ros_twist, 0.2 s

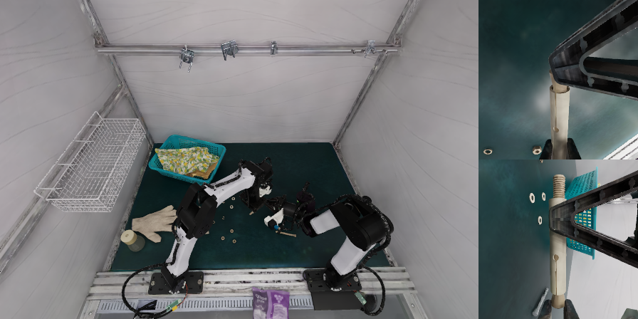R 298 -65 82, 48 83 -28, 23 19 95, 10. L 259 -8 88, -14 -11 -98, -71 -68 18, 11. Camera -126 68 882, 65 -2 -76, -2 -100 1

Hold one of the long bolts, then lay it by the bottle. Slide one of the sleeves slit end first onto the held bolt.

right_twist: {linear: {x: 0.000, y: 0.000, z: 0.000}, angular: {x: 0.00, y: 0.00, z: 0.00}}
right_gripper: {position: 0.000}
left_twist: {linear: {x: 0.015, y: -0.015, z: -0.001}, angular: {x: 0.00, y: 0.00, z: 0.00}}
left_gripper: {position: 0.000}
